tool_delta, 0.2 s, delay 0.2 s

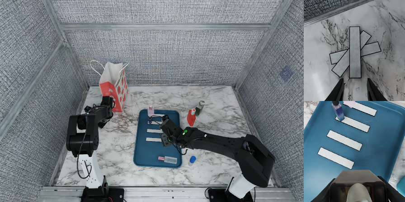R 79 806 401, -20 84 50, 93 1 36, 63. L -344 857 526, -53 81 24, 41 -1 91, 37. Camera 896, -1 78 63, 100 1 0

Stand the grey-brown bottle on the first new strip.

R552471519482501526459 L500500500500500500499
